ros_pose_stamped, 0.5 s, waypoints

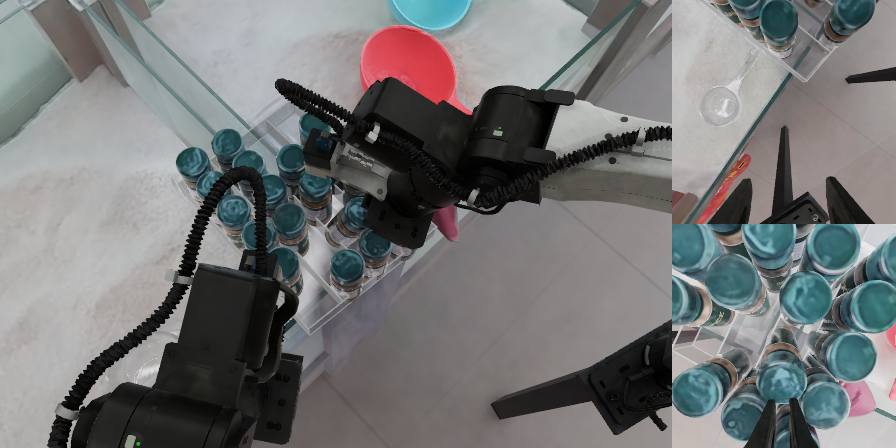R 308 -55 132, 29 25 -92, 67 -74 1, 10. L 197 141 189, 22 -17 -96, -61 -79 0, 51. Camera 101 103 771, 31 -16 -94, -47 -88 0
right_pose: {position: {x: 0.3083, y: -0.0554, z: 0.1324}, orientation: {x: -0.915, y: -0.352, z: -0.185, w: 0.065}}
right_gripper: {position: 0.0102}
left_pose: {position: {x: 0.1973, y: 0.1407, z: 0.1887}, orientation: {x: 0.936, y: -0.321, z: 0.134, w: 0.045}}
left_gripper: {position: 0.0514}

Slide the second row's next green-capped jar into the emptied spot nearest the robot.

right_pose: {position: {x: 0.3186, y: -0.0456, z: 0.1292}, orientation: {x: -0.907, y: -0.349, z: -0.218, w: 0.084}}
right_gripper: {position: 0.0092}
left_pose: {position: {x: 0.1972, y: 0.1409, z: 0.1885}, orientation: {x: 0.936, y: -0.321, z: 0.134, w: 0.045}}
left_gripper: {position: 0.0519}
